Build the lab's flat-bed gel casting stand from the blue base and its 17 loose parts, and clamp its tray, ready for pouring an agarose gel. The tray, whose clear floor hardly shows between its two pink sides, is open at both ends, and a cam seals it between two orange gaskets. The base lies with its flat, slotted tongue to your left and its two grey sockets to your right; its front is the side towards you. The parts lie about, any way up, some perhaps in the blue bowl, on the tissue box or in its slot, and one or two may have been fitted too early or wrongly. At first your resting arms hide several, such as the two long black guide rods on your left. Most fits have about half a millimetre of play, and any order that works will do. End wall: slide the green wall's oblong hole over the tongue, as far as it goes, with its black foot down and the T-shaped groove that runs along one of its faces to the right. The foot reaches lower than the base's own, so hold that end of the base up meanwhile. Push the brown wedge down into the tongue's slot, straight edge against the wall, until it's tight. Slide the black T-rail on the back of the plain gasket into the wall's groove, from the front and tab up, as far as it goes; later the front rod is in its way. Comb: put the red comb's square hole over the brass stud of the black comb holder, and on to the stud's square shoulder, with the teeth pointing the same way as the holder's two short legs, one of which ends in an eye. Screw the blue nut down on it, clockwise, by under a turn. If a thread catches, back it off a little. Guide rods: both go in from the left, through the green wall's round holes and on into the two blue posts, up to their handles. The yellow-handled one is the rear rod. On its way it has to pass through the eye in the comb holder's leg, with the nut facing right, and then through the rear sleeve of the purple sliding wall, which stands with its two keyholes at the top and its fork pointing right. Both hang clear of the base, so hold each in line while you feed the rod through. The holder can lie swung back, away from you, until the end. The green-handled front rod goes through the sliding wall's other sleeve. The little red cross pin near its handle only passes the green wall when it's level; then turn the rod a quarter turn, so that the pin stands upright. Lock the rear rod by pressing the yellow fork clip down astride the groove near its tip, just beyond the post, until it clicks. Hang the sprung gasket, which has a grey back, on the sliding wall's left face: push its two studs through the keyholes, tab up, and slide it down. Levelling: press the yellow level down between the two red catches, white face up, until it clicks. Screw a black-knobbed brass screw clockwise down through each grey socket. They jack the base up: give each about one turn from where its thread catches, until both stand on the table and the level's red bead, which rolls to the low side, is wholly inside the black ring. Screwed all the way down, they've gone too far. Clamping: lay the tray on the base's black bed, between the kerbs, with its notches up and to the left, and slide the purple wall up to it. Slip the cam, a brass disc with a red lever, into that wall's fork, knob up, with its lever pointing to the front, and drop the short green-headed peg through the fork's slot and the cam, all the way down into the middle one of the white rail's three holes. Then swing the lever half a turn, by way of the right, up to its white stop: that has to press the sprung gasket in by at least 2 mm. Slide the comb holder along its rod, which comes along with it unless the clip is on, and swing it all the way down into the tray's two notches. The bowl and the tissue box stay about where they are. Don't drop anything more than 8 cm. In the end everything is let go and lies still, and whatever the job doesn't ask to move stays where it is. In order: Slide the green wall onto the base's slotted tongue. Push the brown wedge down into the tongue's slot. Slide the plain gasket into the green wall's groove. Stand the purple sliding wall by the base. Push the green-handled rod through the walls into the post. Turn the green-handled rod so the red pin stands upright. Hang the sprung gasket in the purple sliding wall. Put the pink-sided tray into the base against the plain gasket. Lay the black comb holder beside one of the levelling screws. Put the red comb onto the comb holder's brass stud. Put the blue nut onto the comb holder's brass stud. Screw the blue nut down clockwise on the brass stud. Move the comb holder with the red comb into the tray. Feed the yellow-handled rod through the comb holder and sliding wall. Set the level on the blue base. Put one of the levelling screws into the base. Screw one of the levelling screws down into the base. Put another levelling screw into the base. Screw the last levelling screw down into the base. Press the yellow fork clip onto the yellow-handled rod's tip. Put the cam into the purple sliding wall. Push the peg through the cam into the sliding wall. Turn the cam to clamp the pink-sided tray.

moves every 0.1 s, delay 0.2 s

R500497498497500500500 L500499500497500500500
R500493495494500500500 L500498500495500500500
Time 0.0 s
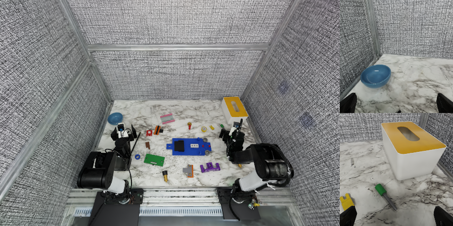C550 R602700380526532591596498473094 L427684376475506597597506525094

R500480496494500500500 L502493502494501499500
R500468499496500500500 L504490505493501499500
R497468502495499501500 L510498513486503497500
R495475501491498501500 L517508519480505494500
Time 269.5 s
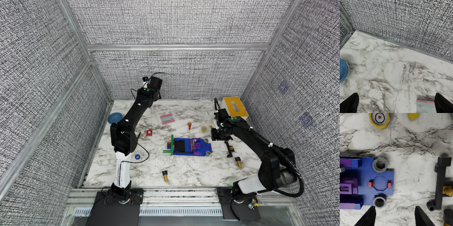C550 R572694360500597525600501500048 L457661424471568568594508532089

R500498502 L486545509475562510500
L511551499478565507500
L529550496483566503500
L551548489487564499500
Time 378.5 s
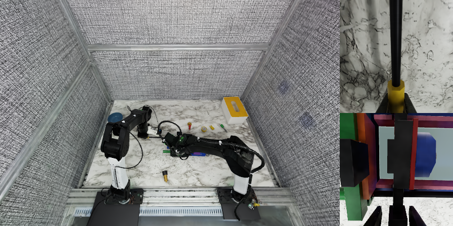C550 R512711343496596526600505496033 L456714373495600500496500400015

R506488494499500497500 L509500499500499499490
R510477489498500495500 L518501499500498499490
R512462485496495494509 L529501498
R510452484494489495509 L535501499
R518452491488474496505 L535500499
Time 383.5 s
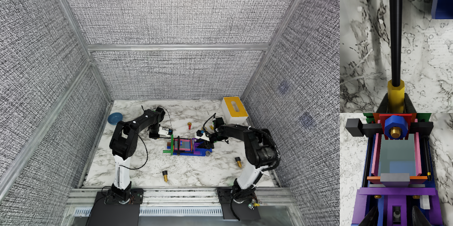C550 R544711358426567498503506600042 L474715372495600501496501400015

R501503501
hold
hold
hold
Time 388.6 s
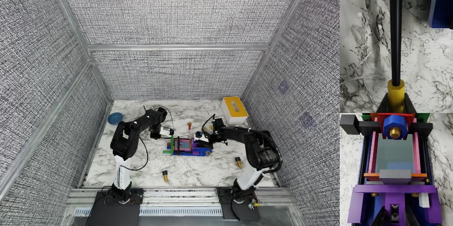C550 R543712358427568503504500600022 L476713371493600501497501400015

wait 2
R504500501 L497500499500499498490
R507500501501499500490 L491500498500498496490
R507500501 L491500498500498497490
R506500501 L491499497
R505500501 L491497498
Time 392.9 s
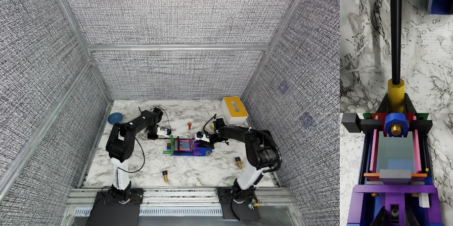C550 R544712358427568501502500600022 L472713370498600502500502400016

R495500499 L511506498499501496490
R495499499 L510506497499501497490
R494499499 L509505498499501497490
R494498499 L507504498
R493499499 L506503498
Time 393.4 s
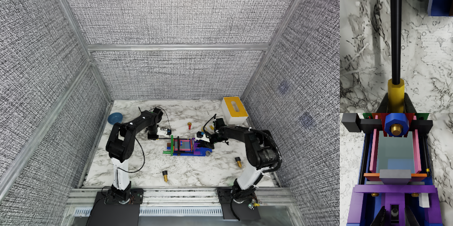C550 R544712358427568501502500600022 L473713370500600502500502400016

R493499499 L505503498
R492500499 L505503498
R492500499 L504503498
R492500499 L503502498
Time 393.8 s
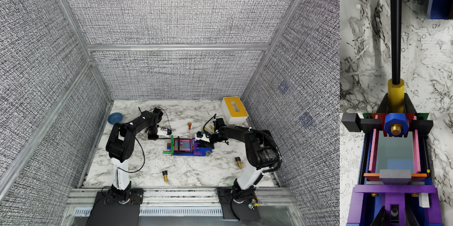C550 R545712358427568502502500600022 L473714370501600502500502400016

R492500498 L502502498
R491500498 L502502498
R493500499 L501502498
R494499500502498501490 L501502498
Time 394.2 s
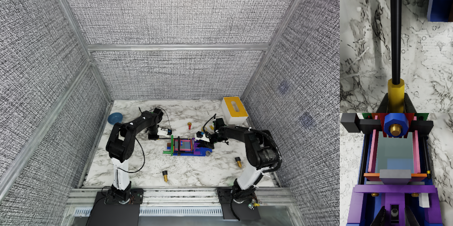C550 R544712358428569501503501600022 L474714370501600502500502400016

R495499500502497501490 L501502498
R495499500502498501490 L501502498
R497499500 L501502498
R498499500 L500501498
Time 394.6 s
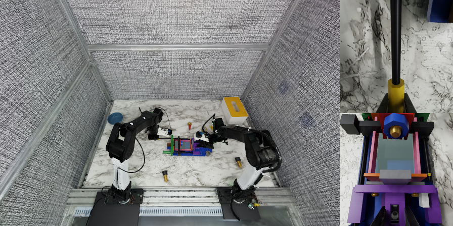C550 R543712358428569501502501600022 L474714370501600502500502400016

R498500500 L500501499
R498499500
R498500500
R498500500
R498500500
R498500500
hold
L497499500
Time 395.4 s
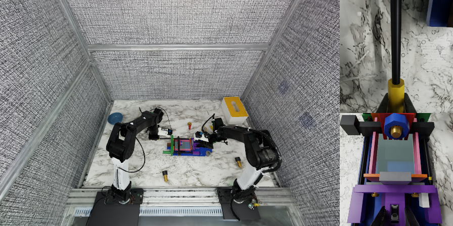C550 R543712358427569501501499600022 L475714370503600502500502400015

L496499500
R501500501 L500499499
R501500502500501499490 L504499499500501501490
R501500502 L506499500
L507499500500501500490
R501500501 L509499500
R501500501 L509499500500501499490
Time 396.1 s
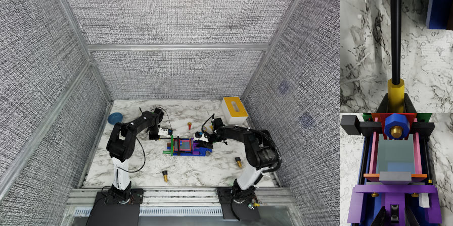C550 R543712358427569501501500600022 L476714370503600502499502400015

R501499501 L508499500
R500499501500501498490 L508499500
L505499500
R499499501 L504499499
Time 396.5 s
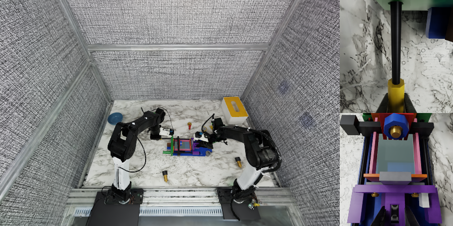C550 R543712358427569501501500600022 L478715370503600502498502400015

R499500501 L503498499
L502498499
L502498499
L502498499
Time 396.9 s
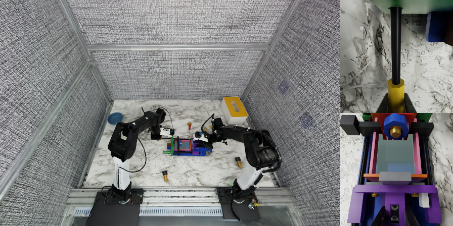C550 R542712358428569501501500600022 L478715370503600502498502400015

L502498500
L502498500
L502498500
L502499500
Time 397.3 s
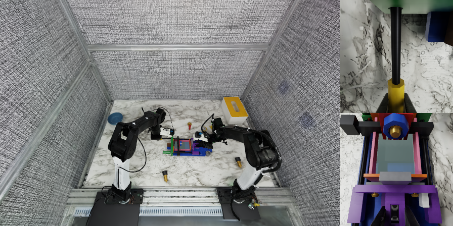C550 R542712358428569501502500600022 L478714370503600502498502400015

L502499500
L502499500
L502499500
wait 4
R500499500501500498490 L510500500500501498509
R500500500 L518501501
L523502501500501497500
L521504501
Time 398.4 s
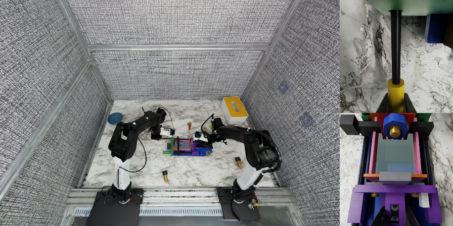C550 R542712358429570501503501600022 L481714370504600502498502400016

L520503501
L520503500500502497500
L519503500500502497500
L518503500501502496500
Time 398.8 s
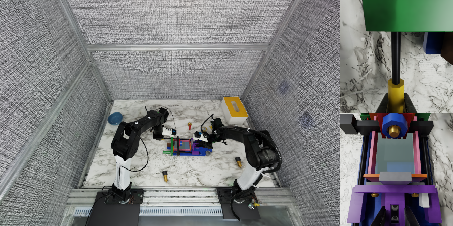C550 R542712358429570502503501600022 L482714370502600500498500400016

L518502500501502496500
L518502500501502496500
L517503500501502496500
L517502500501502495500
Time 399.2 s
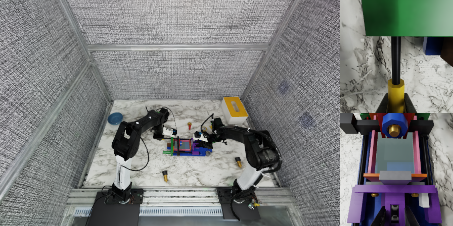C550 R542712358429571502503500600022 L482714370501600500498500400016

L517502500501502495500
L517502500501502495500
L517502500501502495500
L517502500501502496500
L516502500501502496500
L516502500501502496500
L516502500501502495500
L516502500501502496500
L516502500501502496500
L516502500501502496500
L515502500501502496500
L515502500501502496500
L515502500501502496500
L515502500501502496500
L515502500501502496500
L515502500501502496500
L515502500501502496500
L514502500501502496500
L514502500501502496500
L514502500501502496500
L514502500501502496500
L514502500501502496500
L514502500501502496500
L514502500501502496500
L513502500500502496500
L513502500500502496500
L513502500501502496500
L513502501501502496500
L512502500500502496500
L512502500500501496500
L512502500500501496500
L511502500500502496500
L511502500500502496500
L511502500500502496500
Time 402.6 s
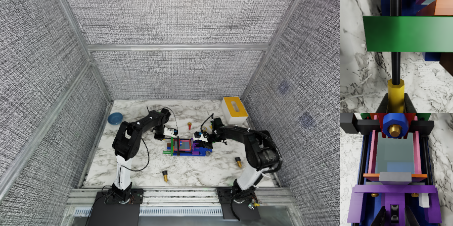C550 R542712358429571502502499600022 L484715370502600501498501400016

L511502500500501496500
L510502500500501496500
L510501500500501496500
L509501500500501496500
L508501500500501497500
L506501500
L496501501
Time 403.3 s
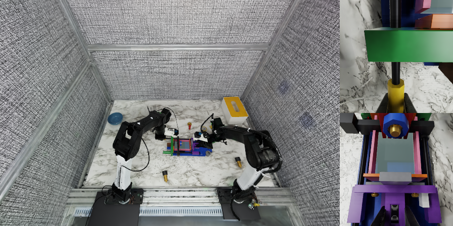C550 R542712358429571502501498600022 L488715370506600501497501400016

L489501502
L489501501500499503500
L489501502500499503500
L488501501500499504500
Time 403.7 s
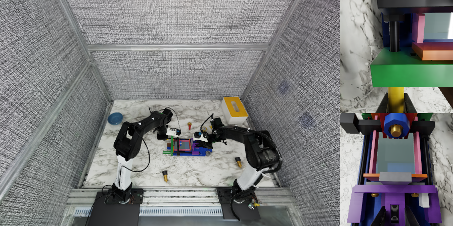C550 R542712358429571502501498600022 L490715370508600501497502400016

R501500500499501498490 L488501501500499506500
L490501501500499506500
L493500501500499505500
L493500501500499505500
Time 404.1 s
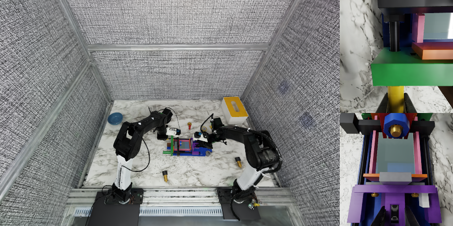C550 R542712358429571502501499600022 L490715370509600501497501400016

L493501501501499505500
L493500501501499505500
L493500501501499505500
L493501501501499505500
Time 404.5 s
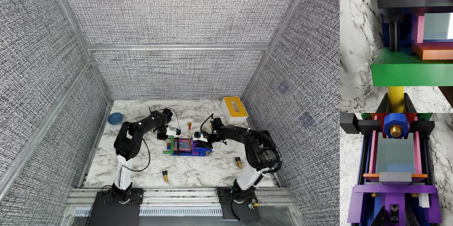C550 R542712358429571502502499600022 L490715370509600501497501400016

L493500501501499505500
L493500501501499505500
L494500501501499504500
L494501501501499504500
L495501500
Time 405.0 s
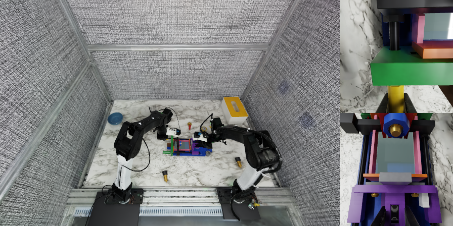C550 R542712358430571502501499600022 L489715370507600501496501400016

L496500500
L496500500
L496500500
L496501500
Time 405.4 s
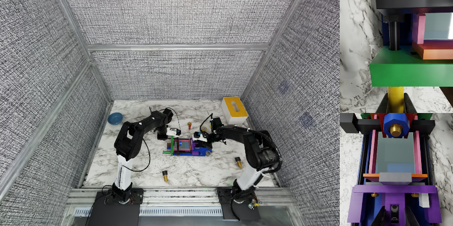C550 R542712358430571502501499600022 L489715370506600501496502400016

L496501500
L496500500
L497500500
L498500499
L498500499
L498500499
L498500499
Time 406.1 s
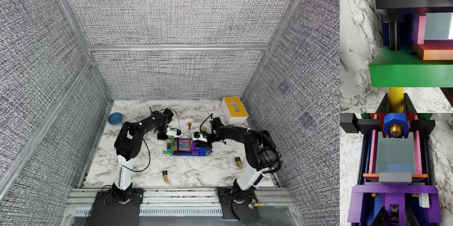C550 R542712358430572502501498600022 L489715370505600501497502400016

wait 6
R501500500 L500500500500501499500
R502500500500501499490 L501500502
R502500500 L502500501
R502500500 L503501500
R502500500 L503500501
R502500500 L504500501
R502500500 L505500501
R502500500 L505500501
R502500500 L506500501
R502501500 L507500501
L508501501
L508501501
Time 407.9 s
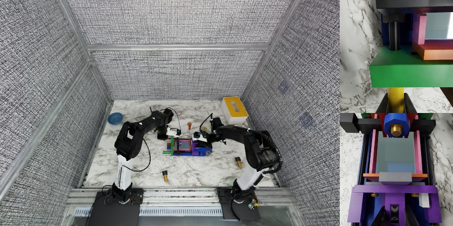C550 R542712358431572502501498600022 L489715370505600501496501400016

L513501502501500497500
L518500502501500496500
L520500502501500495500
L523500503501501494500
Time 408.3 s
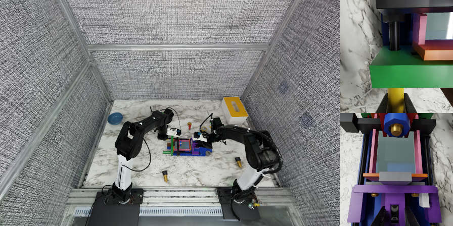C550 R542712358431573502501498600022 L490715370504600501497501400016

L521500503502501494500
L521500503502501493500
L520500503502501493500
L520500502501501493500
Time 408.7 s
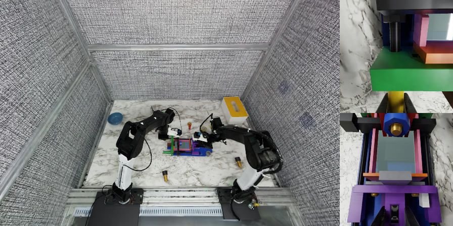C550 R542712358431573502502499600022 L490715370502600501497501400016

L520500503501501493500
L519500503501501493500
R498500500 L518500502501501493500
R497500500 L516500502501501493500
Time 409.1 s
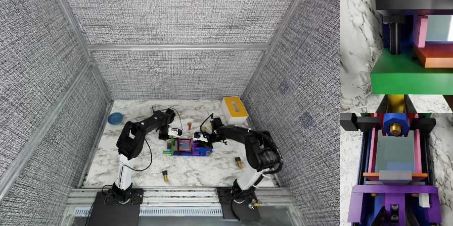C550 R543712358432573503503499600022 L491715370502600501497501400016

R496500500 L515499502501501493500
R496500500 L515500502501501493500
R497500500 L514500501501501494500
R497500500 L514500501501501494500
R497500500 L513499501501501494500
R497500500 L513499501501501494500
R498500501 L512500501501501494500
R498500501 L512500500501502494500
R498500501 L512499501501502495500
L511499501501502495500
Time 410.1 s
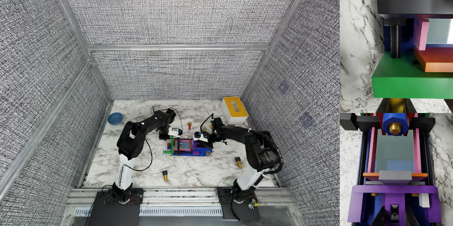C550 R543712358432573503503500600022 L491715370503600501497501400016

L510499500501502496500
L508499500501502496500
L507499501501501497500
L506499501501501497500
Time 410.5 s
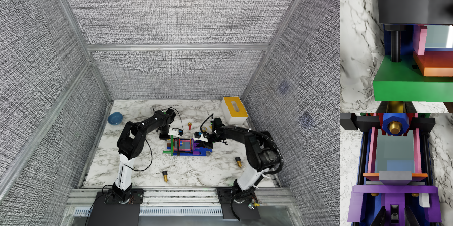C550 R543712358432573503503500600022 L493715370505600501497501400016

L503499500
hold
L497499500
L497499500
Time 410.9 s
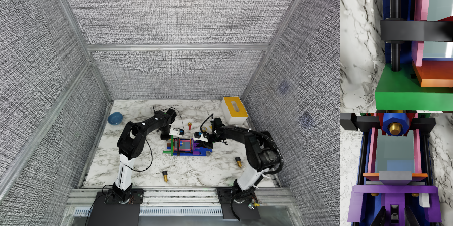C550 R543712358432573503503499600022 L495715370508600502497502400016

L498499500
L497499501
L497499501
L498499500
L498499500
L497499501
R497499500 L497499501
R494497500 L497499500
R493497500501499501490 L497499500
R493497500 L497499500
R495497500 L497499500
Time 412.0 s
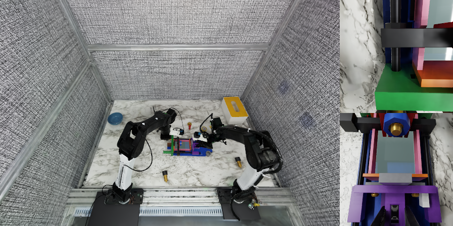C550 R542712358431573502502499600022 L495715370508600502497502400016

R495497500 L497499500
R495497500 L497499500
R495497500 L497499500
R495497500 L497499500
R495497500 L497499500
R495497500 L497499500
R495497500 L497499500
R495497500 L498499500
R495497500 L497499500
R495497500 L498499500
R495497500 L497499500
R495497500 L497499500
R495497500 L497499500
R495497500 L497499500
R495497500 L498499500
R495497500 L497499500
R495497500 L497499500
R495497500 L498499500
R499498500
R502500501500501500490 L500499500
R502500501
hold
R502500501500501500525 L499499500500500500516
R502500501500501500525 L499499500500500500516
R502500500500501500521 L491500500500499504509
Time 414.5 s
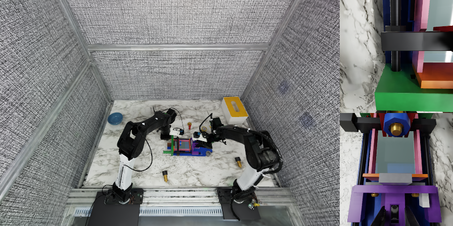C550 R542712358432573503502498600025 L497715370512599501496502400022

R501499495 L485501499499498506500
R501499496 L485501499499498506500
R501499496 L485501499499498506500
R501499496 L486501500499498505500
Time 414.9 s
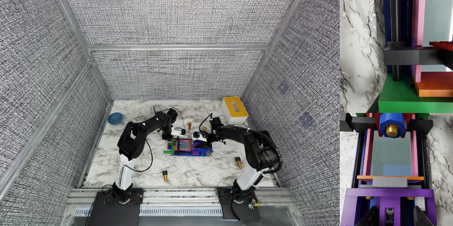C550 R542712359432573504502496600045 L499715370513599502495503400031

R501499496 L487501501500498505500
R501499496 L487501501500498505500
R501499496 L489500501500498504500
R509491491496499500500 L487488499499498504500
R518483486494498499500 L485476497498497504500
R525477491493501496513 L486467499500490502500
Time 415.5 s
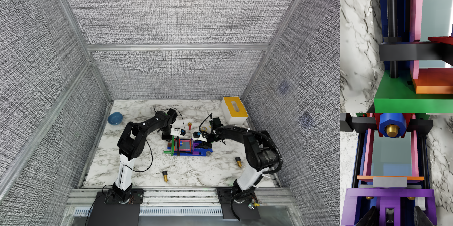C550 R542712359432573504502497600045 L497715370510599501495501400031

R527474499493503494513 L488461502503484501500
R528480515488509485507 L485464502505468500500
R531488527482515476500 L481470502506453499500
R533496539479522466500 L474478498506439497500
